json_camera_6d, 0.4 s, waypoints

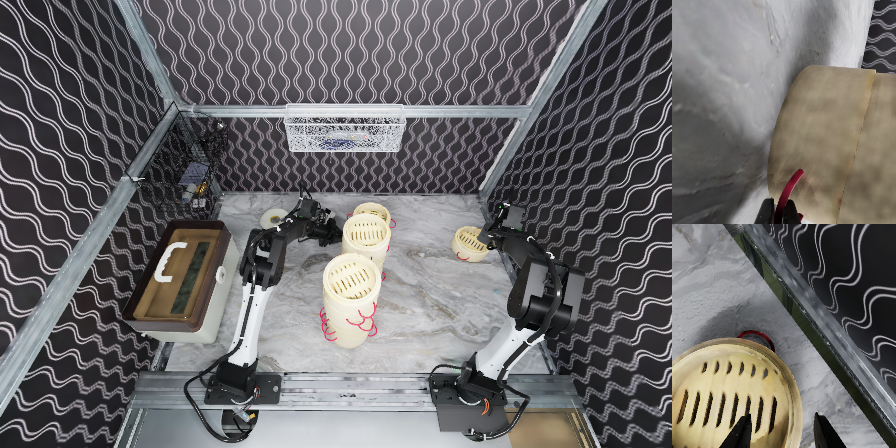R 547 50 972, 36 5 93, 82 46 -34, 37. L 34 52 1065, 88 24 42, 47 -60 -65, 7. Camera 895, 0 -62 -79
{"right": {"position": [0.547, 0.050, 0.972], "rotation": [0.446, -0.887, -0.120, 0.822, 0.458, -0.339], "gripper": 0.037}, "left": {"position": [0.034, 0.052, 1.065], "rotation": [-0.098, -0.767, 0.634, 0.473, -0.596, -0.649], "gripper": 0.007}}

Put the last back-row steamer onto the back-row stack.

{"right": {"position": [0.563, 0.076, 1.014], "rotation": [0.447, -0.885, -0.130, 0.810, 0.462, -0.361], "gripper": 0.040}, "left": {"position": [0.035, 0.052, 1.065], "rotation": [-0.098, -0.768, 0.633, 0.472, -0.596, -0.650], "gripper": 0.005}}
